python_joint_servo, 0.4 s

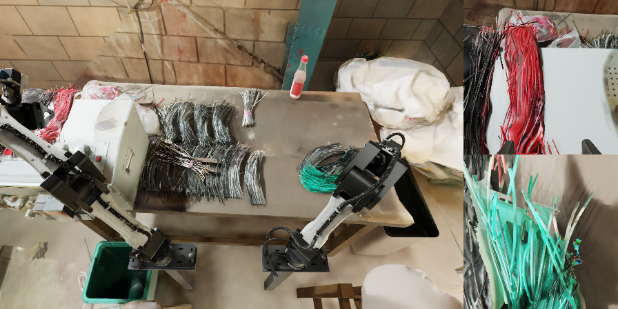R joints -46 109 66 -34 -14 18, 292 -452 24, 32 1 -95, -83 -47 -29, 38. L joints 62 116 141 -88 41 49, 300 533 343, 74 -1 -67, 2 -100 4, 51. Camera -187 -4 877, 56 0 -83, 1 -100 1
right.servo_j([-0.802, 1.902, 1.151, -0.600, -0.241, 0.306])
right.gripper.move(0.038)
left.servo_j([1.076, 2.033, 2.464, -1.530, 0.723, 0.862])
left.gripper.move(0.051)

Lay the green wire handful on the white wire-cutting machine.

right.servo_j([-0.797, 1.844, 1.196, -0.705, -0.244, 0.314])
right.gripper.move(0.029)
left.servo_j([1.048, 1.903, 2.262, -1.470, 0.708, 0.867])
left.gripper.move(0.052)
